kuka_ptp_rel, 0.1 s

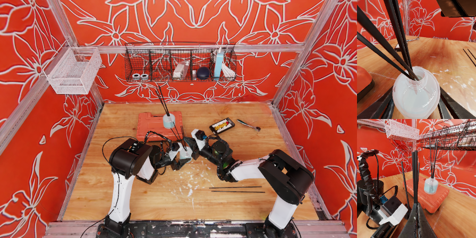R joints 41 103 41 60 -11 -2, 349 33 169, 63 77 -4, 77 -63 4, 2. L joints -24 124 34 76 43 10, 345 35 40, 41 -90 -18, -91 -41 0, 68. Camera -130 69 877, 65 0 -76, 0 -100 0

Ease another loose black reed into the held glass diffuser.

R: GRIP(0.0)
L: GRIP(59.4)
